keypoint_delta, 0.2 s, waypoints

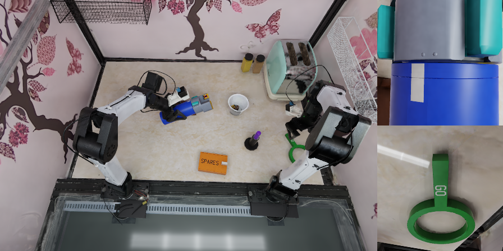R 468 784 360, 7 97 -24, 95 1 33, 94. L -42 750 457, 75 65 5, 17 -13 -98, 64. Camera 875, -2 89 46, 100 2 0

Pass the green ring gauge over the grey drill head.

R496497507541502516462500491 L500500500493505540507495460
